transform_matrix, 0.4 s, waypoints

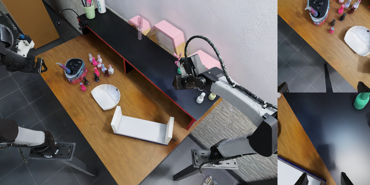R 315 -212 295, 49 24 -84, 22 -96 -14, 46. L 276 440 414, 44 -3 -90, -3 -100 1, 93. Camera -174 -31 965, 54 2 -84, 5 -100 1
right matrix: 0.845 0.223 0.487 0.315 0.119 -0.965 0.235 -0.212 0.522 -0.141 -0.841 0.295; gripper: 0.046
left matrix: 0.895 -0.028 0.444 0.276 -0.019 -0.999 -0.026 0.440 0.445 0.015 -0.895 0.414; gripper: 0.093

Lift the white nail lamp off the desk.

right matrix: 0.802 0.315 0.508 0.346 0.135 -0.924 0.359 -0.084 0.583 -0.219 -0.783 0.210; gripper: 0.047
